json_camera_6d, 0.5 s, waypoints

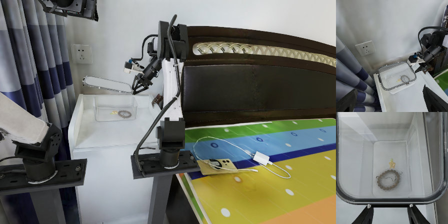R -164 -104 838, -68 72 13, -32 -45 84, 45. L -271 -298 533, 0 -2 100, 99 15 0, 92. Camera 431, 14 -89 -44
{"right": {"position": [-0.164, -0.104, 0.838], "rotation": [-0.664, -0.527, -0.531, -0.315, -0.447, 0.837], "gripper": 0.045}, "left": {"position": [-0.271, -0.298, 0.533], "rotation": [0.154, -0.988, -0.018, 0.988, 0.154, 0.005], "gripper": 0.092}}

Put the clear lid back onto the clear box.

{"right": {"position": [-0.163, -0.103, 0.840], "rotation": [-0.727, -0.447, -0.521, -0.322, -0.448, 0.834], "gripper": 0.000}, "left": {"position": [-0.270, -0.298, 0.534], "rotation": [0.153, -0.988, -0.018, 0.988, 0.153, 0.004], "gripper": 0.092}}
